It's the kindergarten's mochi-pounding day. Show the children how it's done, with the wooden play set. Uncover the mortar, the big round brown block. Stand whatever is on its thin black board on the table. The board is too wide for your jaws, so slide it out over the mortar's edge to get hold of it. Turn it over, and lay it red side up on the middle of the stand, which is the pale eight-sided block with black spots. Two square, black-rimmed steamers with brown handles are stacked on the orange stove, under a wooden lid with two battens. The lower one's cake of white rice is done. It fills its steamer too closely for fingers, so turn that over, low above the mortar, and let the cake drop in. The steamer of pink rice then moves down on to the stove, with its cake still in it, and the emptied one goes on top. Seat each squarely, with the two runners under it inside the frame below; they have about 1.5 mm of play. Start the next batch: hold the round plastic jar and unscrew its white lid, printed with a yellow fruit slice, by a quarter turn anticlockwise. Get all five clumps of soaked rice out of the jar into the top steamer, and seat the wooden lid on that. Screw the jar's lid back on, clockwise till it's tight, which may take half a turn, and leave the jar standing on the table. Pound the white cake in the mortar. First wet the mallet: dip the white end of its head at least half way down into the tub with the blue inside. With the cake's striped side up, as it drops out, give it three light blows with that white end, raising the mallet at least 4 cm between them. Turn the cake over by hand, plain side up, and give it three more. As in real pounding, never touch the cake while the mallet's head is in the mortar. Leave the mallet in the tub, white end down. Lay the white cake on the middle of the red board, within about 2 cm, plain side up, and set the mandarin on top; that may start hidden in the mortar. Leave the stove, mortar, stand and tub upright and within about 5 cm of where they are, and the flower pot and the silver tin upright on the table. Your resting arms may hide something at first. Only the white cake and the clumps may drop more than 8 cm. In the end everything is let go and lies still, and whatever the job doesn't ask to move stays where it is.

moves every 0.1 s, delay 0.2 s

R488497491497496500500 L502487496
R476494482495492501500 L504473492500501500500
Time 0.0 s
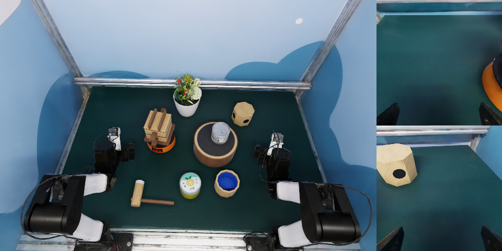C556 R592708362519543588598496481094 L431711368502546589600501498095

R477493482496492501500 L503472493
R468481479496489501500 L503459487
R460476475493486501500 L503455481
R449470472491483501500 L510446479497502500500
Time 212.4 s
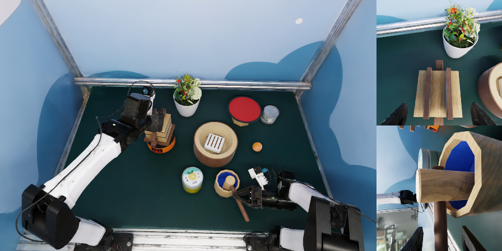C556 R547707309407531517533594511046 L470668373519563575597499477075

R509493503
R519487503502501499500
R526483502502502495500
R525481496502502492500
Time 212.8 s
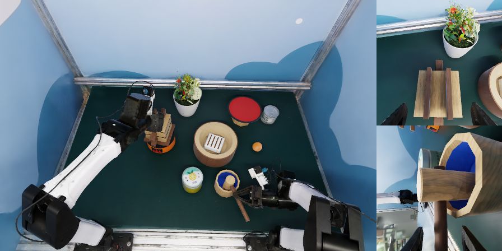C556 R549707309407531518534593511046 L470668373519563575597499477075

R513482491501502487540
R504482492500503483540
R498482496499506481526
R498485501495510481506
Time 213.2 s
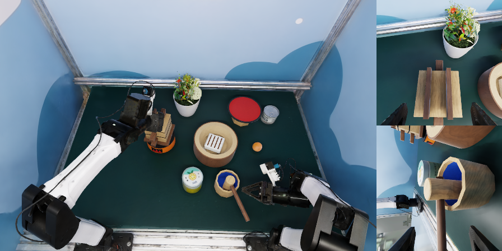C556 R556701311412540525544589515075 L470668373519563575597499477075

R500487507492515481500
R502488512492517481500
R502487518494519480500
R502487523496521480500
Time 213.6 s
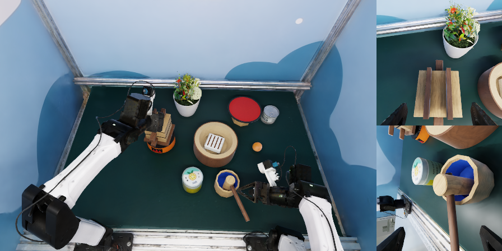C556 R554695309423557529562577514091 L470668373519563575597499477075

R499489533497522479500
R497490542498523479500
R494490552501523480500
R492491558503523481500
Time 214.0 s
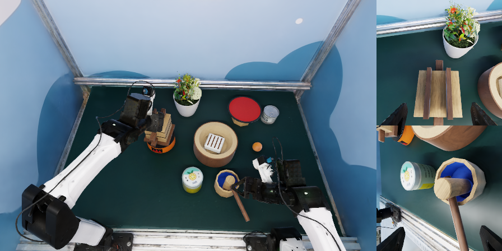C556 R550692311439573531578563504091 L470668373519563575597499477075

R494490553506521485500
R492488554508519485500
R489487554508517485500
R486487553507514486500
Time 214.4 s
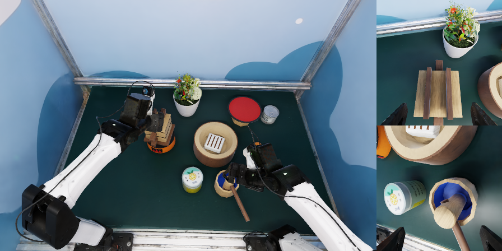C556 R546694322460586531589545489091 L470668373519563575597499477075

R486489553507514486500
R486489552508514486500
R485489551507513486500
R486491550506513485500
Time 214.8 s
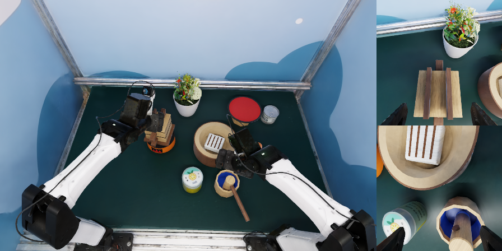C556 R540693335478591534594530481091 L470668373519563575597499477075

R489493549505513484500
R491495545505512484500
R496501539505511486500
R501505532504509488500
